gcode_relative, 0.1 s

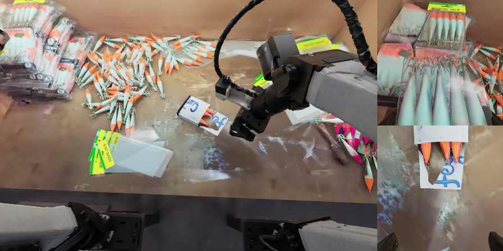R 286 -125 94, 14 26 -95, 87 -49 -1, 93. L 394 483 256, 76 18 -62, 25 -97 2, 78. Camera 56 -1 549, 42 4 -91, 4 -100 -2

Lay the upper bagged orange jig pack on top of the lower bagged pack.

T1 G91 G1 X0.0 Y0.0 Z0.0 A0.0 B0.0 C0.0 S93.2
T2 G91 G1 X-0.2 Y-0.3 Z-0.3 A-0.3 B0.3 C-0.1 S72.3
